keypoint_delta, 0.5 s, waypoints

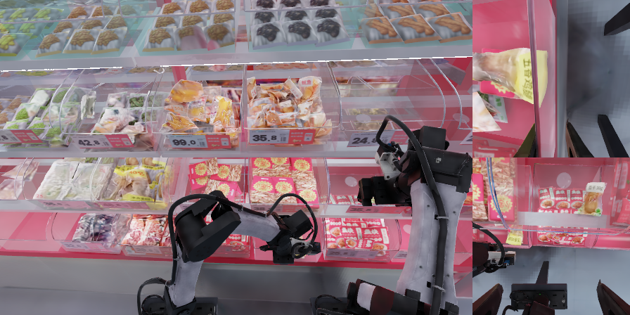R 335 540 418, 1 89 46, 100 0 -2, 92. L 120 854 436, 20 96 21, -7 22 -97, 26. Camera 750, -4 67 74, 100 6 0

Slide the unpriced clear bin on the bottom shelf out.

L493487424506497474504509467
